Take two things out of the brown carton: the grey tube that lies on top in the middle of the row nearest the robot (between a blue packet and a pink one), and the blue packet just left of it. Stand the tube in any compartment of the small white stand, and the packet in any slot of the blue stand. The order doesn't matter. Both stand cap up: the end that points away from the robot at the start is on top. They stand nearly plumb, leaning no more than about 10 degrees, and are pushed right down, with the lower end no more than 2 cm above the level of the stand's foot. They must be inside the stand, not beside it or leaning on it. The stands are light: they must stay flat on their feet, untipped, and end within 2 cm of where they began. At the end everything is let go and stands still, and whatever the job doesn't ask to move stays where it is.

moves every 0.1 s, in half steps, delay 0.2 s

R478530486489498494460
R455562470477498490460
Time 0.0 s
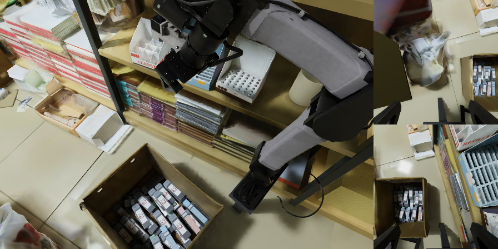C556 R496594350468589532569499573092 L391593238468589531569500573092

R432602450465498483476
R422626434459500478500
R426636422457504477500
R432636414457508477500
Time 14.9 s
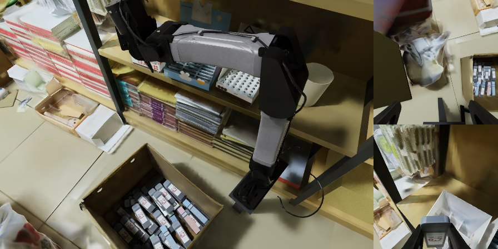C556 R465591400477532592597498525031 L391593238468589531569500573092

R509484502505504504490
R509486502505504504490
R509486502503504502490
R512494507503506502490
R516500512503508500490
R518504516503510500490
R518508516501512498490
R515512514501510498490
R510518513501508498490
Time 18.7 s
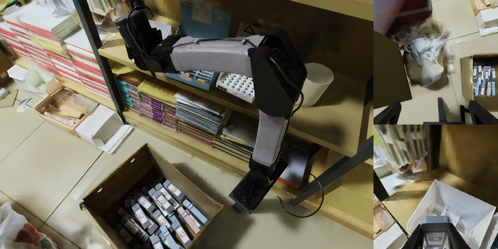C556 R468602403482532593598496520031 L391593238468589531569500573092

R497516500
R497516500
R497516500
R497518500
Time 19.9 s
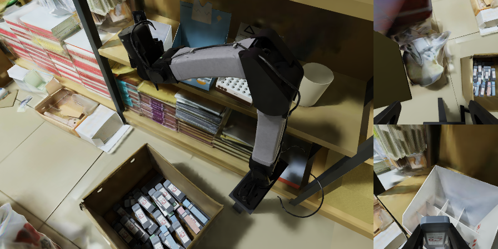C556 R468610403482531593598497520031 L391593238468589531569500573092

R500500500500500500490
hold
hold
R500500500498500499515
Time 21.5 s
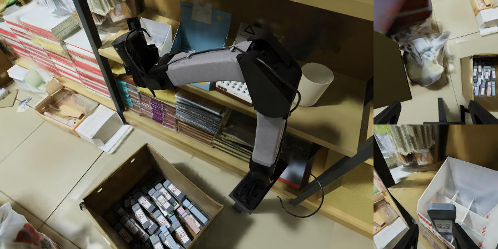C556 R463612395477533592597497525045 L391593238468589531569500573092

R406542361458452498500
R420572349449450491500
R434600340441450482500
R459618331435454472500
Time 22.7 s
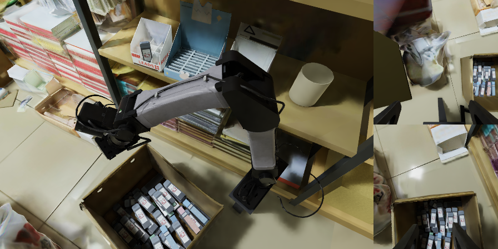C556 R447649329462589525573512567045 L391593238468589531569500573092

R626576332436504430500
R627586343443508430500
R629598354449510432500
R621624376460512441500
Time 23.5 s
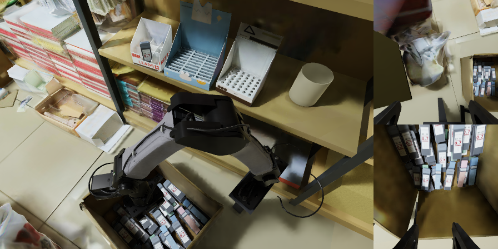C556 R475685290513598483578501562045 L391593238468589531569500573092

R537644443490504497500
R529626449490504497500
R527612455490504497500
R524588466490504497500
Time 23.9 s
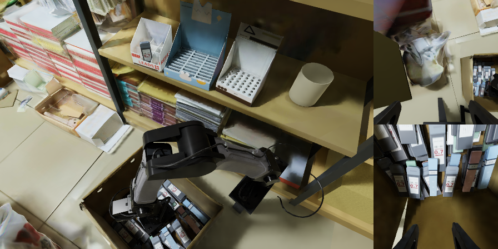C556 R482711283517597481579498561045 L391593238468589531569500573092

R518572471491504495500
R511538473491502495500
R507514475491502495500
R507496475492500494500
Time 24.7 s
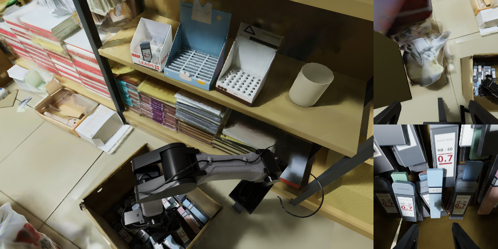C556 R484728281513597479580502560045 L391593238468589531569500573092

R522492482493500487500
R522492482493500487500
R522492482493500487500
R522492482493500487500
R522492482493498487500
R524494486495498486500
R527496491498498486500
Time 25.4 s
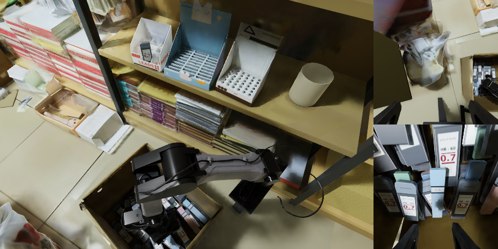C556 R483728280512597478580504559045 L391593238468589531569500573092

R531496496500500487500
R530498498500500487500
R528498499500500487500
R528498499500500487500
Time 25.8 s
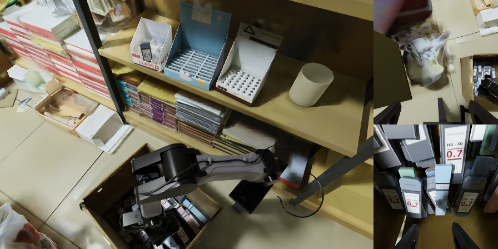C556 R483728278512596476580505559045 L391593238468589531569500573092

R528498499500500487500
R528498499500500487500
R530498501501500488500
R530498501501500488500
R527498501501500488500
R527498501501498488500
R526498502501498488500
R524498501500500490500
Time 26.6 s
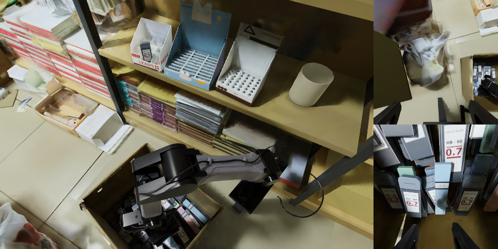C556 R483728278513596476580504559045 L391593238468589531569500573092

R522498502500500490500
R522498502502498491500
R522498502502498491500
R520522503499500492500
R519542505499500492500
R516544505498500493500
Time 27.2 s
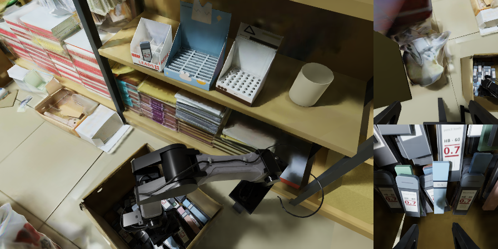C556 R484728278514596476580503559045 L391593238468589531569500573092

R509544505
R499534502
R490532500
R493526499
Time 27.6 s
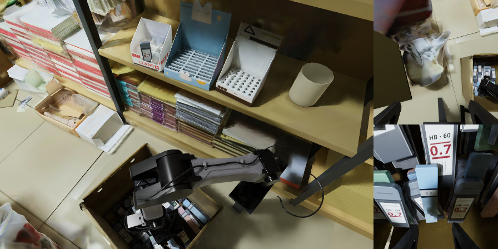C556 R487734279518595476581499559045 L391593238468589531569500573092

R496522502
R498520503496498502500
R498520503
R499522504
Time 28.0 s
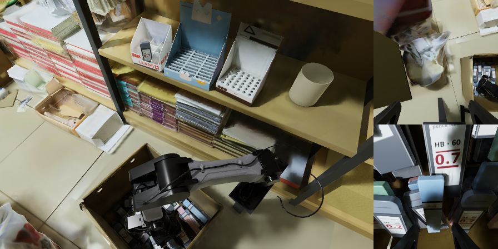C556 R486738279517595476581501559045 L391593238468589531569500573092

R499522504
R498518503
R498512503
R499506504
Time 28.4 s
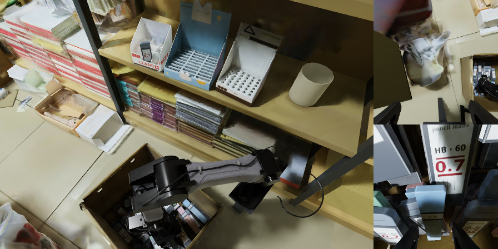C556 R486741279517595475581501559045 L391593238468589531569500573092

R499504504
R499504504
R502504504
R502504504
R502504504
R502504504
R502504504
R502502504
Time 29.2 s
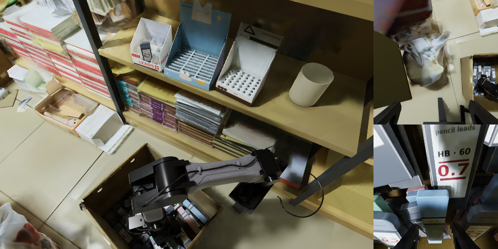C556 R486742279516595475581502559045 L391593238468589531569500573092

hold
hold
hold
hold
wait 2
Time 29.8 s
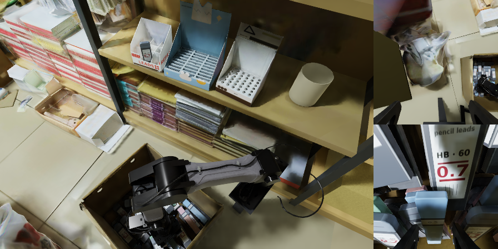C556 R486742279516595474580502559045 L391593238468589531569500573092

hold
hold
hold
hold
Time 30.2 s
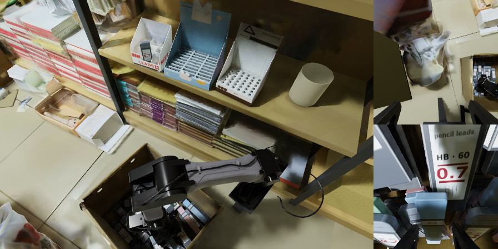C556 R486742279517595474580502560045 L391593238468589531569500573092

hold
R500500500500502500460
R500500500500502500460
R502502501500500500476
R504502505503500500479
R504502505503500500479
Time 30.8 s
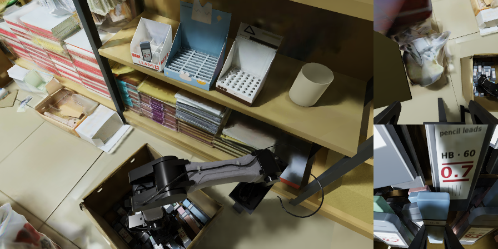C556 R485742278516595473580503560022 L391593238468589531569500573092

R504502505503500500479
R491466505502500501490
R478432508502502504490
R469384511
R453340512499500507490
R445306513501498508490
R458296518501498506490
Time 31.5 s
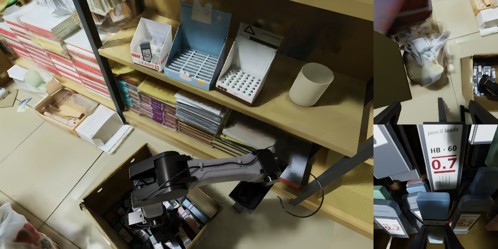C556 R485735280516595473581503559022 L391593238468589531569500573092

R488298526
R510304533506498492490
R520310546513500490490
R521312557519502492490
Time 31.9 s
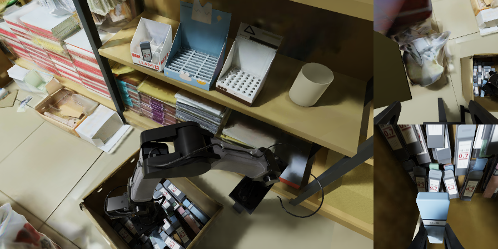C556 R473706281507595470580512558022 L391593238468589531569500573092

R512318583532506497490
R499322606545510504490
R497334632557514511490
R499346648566518513490
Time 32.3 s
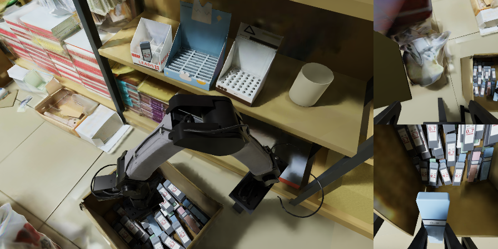C556 R472680289507597476582508556022 L391593238468589531569500573092

R505356663575522515490
R506358669579526516490
R510354673582530518490
R515346673584534522490
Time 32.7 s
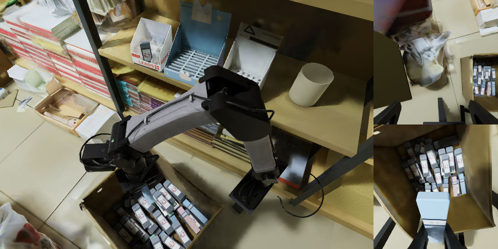C556 R468660308498600502586501551022 L391593238468589531569500573092

R523336672586538523490
R530328670587540525490
R542322664587542525490
R553318660587544525490
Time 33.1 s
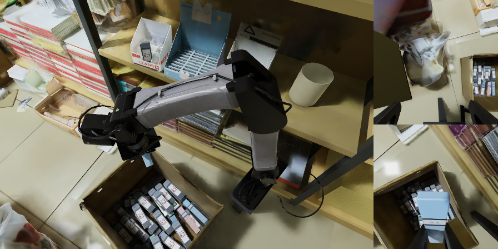C556 R469643332493593537593492536022 L391593238468589531569500573092

R569312652586546523490
R578306644587548522490
R595306635588550520490
R607306626588552518490
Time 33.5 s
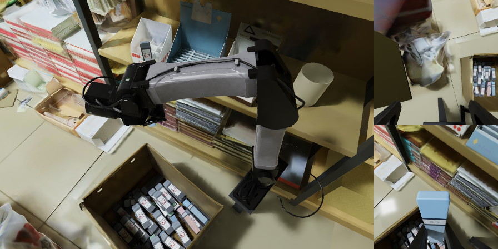C556 R474624354497574567599491514022 L391593238468589531569500573092

R623326616580554514490
R631340609574556509490
R623384596556552506490
R613420583543548503490
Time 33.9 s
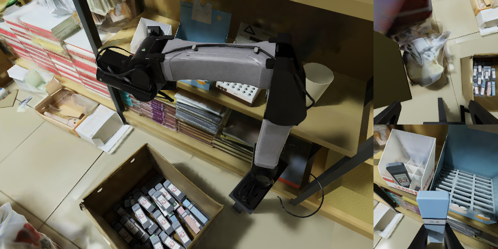C556 R487605374514549586599494488022 L391593238468589531569500573092

R587454560529536502490
R566478546520528503490
R537482524516518502490
R521480512516510502490
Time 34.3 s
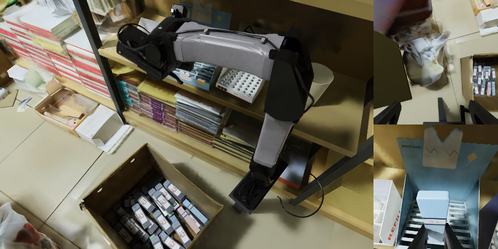C556 R503600388534538586593495465022 L391593238468589531569500573092

R510478503516506502490
R509476502516504502490
R510476500516504502490
R510476500516504502490
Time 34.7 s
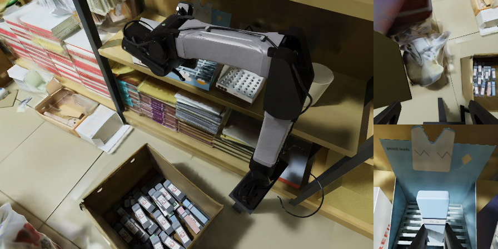C556 R505600390538538585592495461022 L391593238468589531569500573092

R510476500514504501490
R510474500514504501490
R510474500514504501490
R510474500514504501490
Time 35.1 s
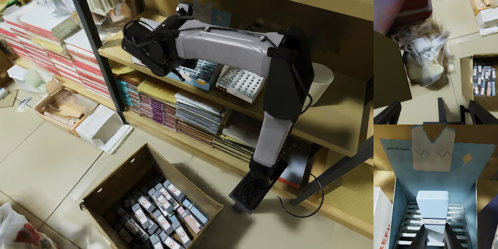C556 R505601390538538585592495461022 L391593238468589531569500573092

R510474500514504501490
R510474500514504501490
R510474500514504501490
R510474500516504502490
R510474500514504501490
R508478499512504501490
R508480499512504501490
R508480499510504503490
R506482499510502503490
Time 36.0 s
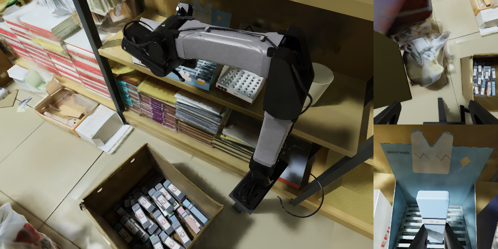C556 R505600390538535585592496460022 L391593238468589531569500573092

R506482499509502502490
R507482498509502502490
R507482498509502502490
R507482498509502502490
R507482498509502502490
R507482498509502502490
R505492504508500503490
R504500511506498505490
R503506512505496506490
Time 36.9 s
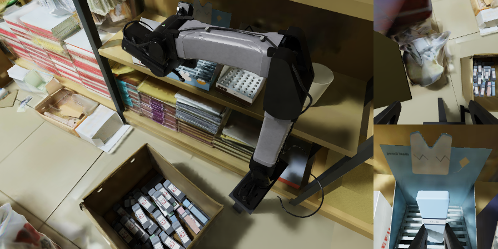C556 R505600390539535585592497460022 L391593238468589531569500573092

R505500514507496508490
R501494511505496509490
R498490509504496511490
R498494509503496510490
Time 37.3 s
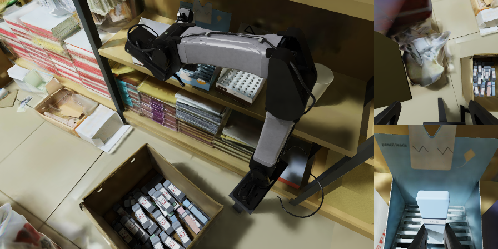C556 R506604392538534586592496461022 L391593238468589531569500573092

R501498506501496508490
R502500504499496507490
R500496503499496507490
R500490500501498508490
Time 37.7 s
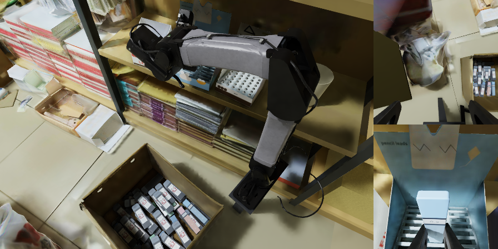C556 R506605393538533587592498461022 L391593238468589531569500573092

R501488498502498507490
R501488498501498506490
R501488498501498506490
R502488497501498506490
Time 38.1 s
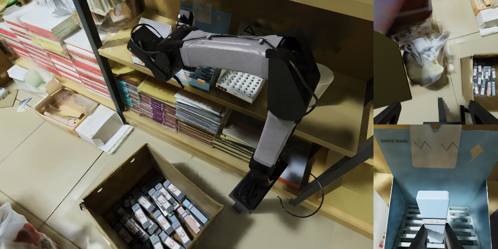C556 R505605394537533587592498461022 L391593238468589531569500573092

R502488497501498506490
R502488497501498506490
R502488497501498506490
R502488497501498506490
R501490498501498506490
R501494498
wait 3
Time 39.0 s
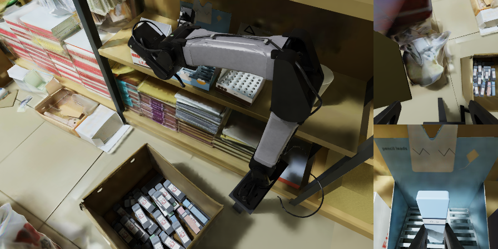C556 R506603393536533587592501462022 L391593238468589531569500573092

hold
hold
hold
hold
hold
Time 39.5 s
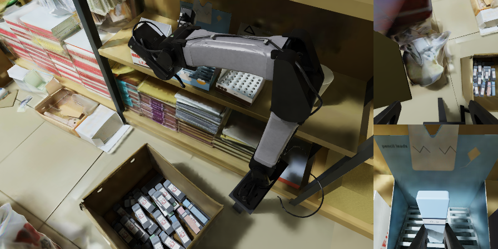C556 R506604393536534587593500462022 L391593238468589531569500573092

hold
R503504502
R504510505
R504512505
R499514504
R496514502
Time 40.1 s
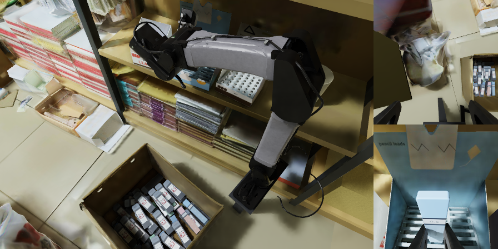C556 R506605394536534587592500462022 L391593238468589531569500573092

R496514502
R496516502
R496518502
R496516502
